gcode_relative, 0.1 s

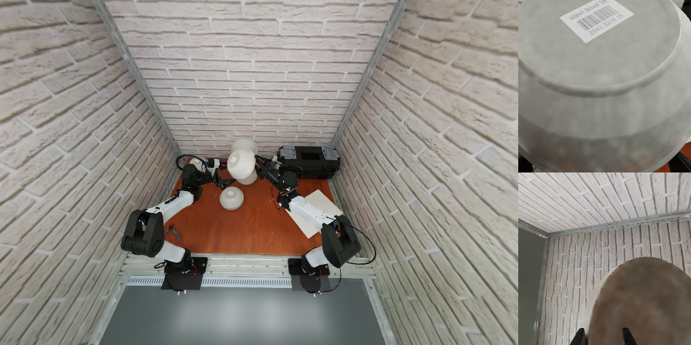R 372 -35 393, 61 71 35, 5 40 -91, 24. L 356 83 315, 26 -96 7, -96 -26 -6, 93. Camera -112 -50 877, 64 0 -77, 1 -100 1

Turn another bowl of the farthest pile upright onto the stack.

T1 G91 G1 X0.4 Y1.1 Z7.9 A1.5 B0.8 C-0.6 S24.1
T2 G91 G1 X7.1 Y0.0 Z-3.6 A-0.2 B0.7 C-1.0 S93.2
